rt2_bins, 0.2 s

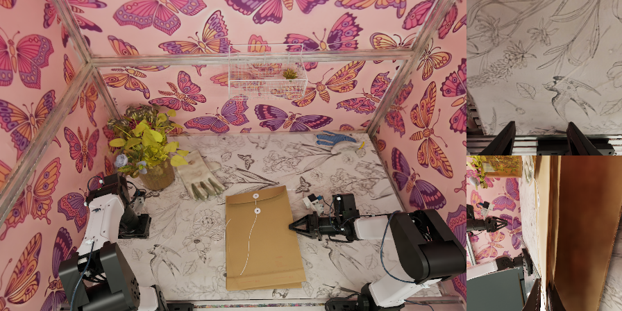R 247 -123 69, 13 93 -35, 0 -36 -93, 9. L 212 385 111, 0 0 -100, -4 -100 0, 56. Camera -111 69 904, 63 1 -78, -1 -100 -2

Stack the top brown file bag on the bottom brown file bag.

0 128 129 122 118 128 128 133 128 128 132 128 127 128 102
